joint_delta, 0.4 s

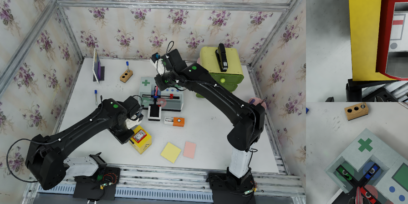R joints 42 111 110 -48 0 1, 381 46 241, 49 45 -75, 66 -75 -1, 6. L joints -37 71 55 -74 0 4, 143 192 116, 0 0 -100, -67 -74 1, 40. Camera -157 49 885, 54 2 -84, 5 -100 1

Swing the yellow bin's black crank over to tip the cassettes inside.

R506511515491518510494 L501504477526497496499
